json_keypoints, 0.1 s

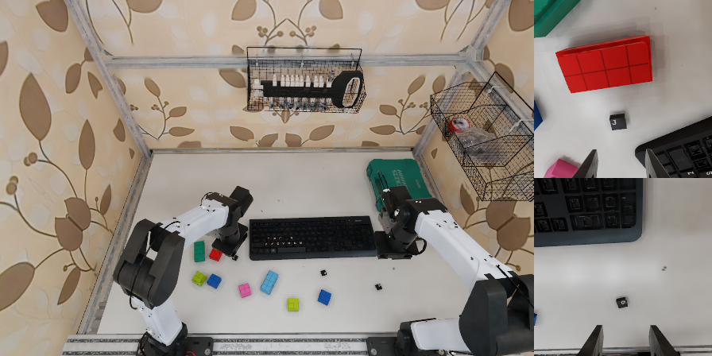R 228 -283 110, 2 -1 -100, -2 -100 1, 35. L 274 168 55, 0 -1 -100, 88 -48 0, 36. Camera -123 52 905, 63 1 -78, 0 -100 -1
{"right": {"points": [226.0, -281.9, 230.2, 228.7, -255.2, 109.9, 227.3, -310.7, 110.4]}, "left": {"points": [273.8, 168.4, 175.3, 298.3, 154.3, 55.3, 248.8, 181.1, 55.3]}}

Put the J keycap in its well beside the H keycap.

{"right": {"points": [221.7, -284.5, 223.3, 220.4, -256.2, 103.3, 220.1, -312.3, 103.2]}, "left": {"points": [273.0, 165.1, 161.7, 296.7, 154.8, 41.2, 245.0, 175.4, 42.2]}}
